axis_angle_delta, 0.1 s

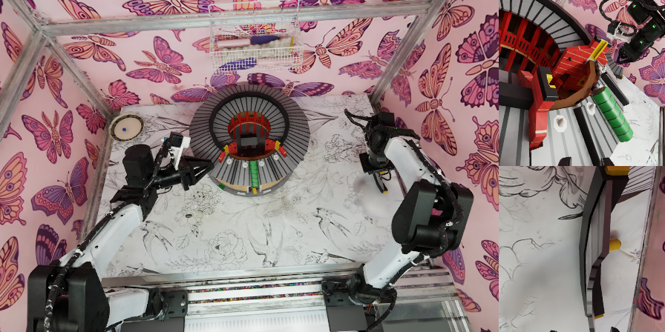R 364 -440 96, 6 -37 -93, 2 -93 37, 30. L 352 111 230, 35 -91 -22, -74 -41 53, 16. Camera 25 7 869, 44 -2 -90, -6 -100 -1

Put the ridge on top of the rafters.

right position: -0.1 -0.8 -0.8; rotation: 0.07 1.00 0.06 2.8; gripper: 3.0
left position: 0.0 0.0 0.0; rotation: -0.43 -0.46 -0.78 0.1; gripper: 1.6
